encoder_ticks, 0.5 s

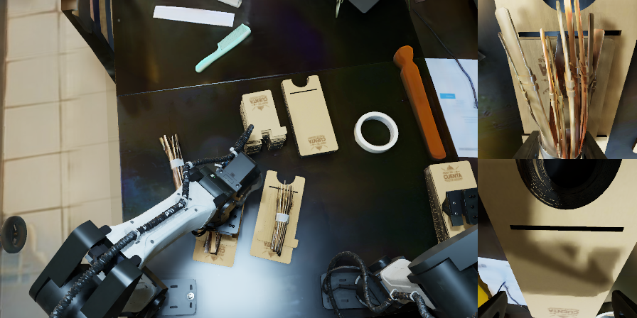R joints -59 84 52 -51 -9 117, 159 -442 80, 21 -3 -98, -8 100 -5, 93. L joints -44 83 42 -50 0 -31, 151 84 35, -1 1 -100, -23 -97 -1, 34. Camera -17 43 918, 33 -1 -94, -4 -100 0
1375,2998,2645,1467,1941,3375,93,1549,2993,2527,1483,2047,1696,34

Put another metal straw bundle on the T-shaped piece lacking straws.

1375,2998,2645,1467,1941,3375,94,1546,2991,2525,1496,2046,1682,16
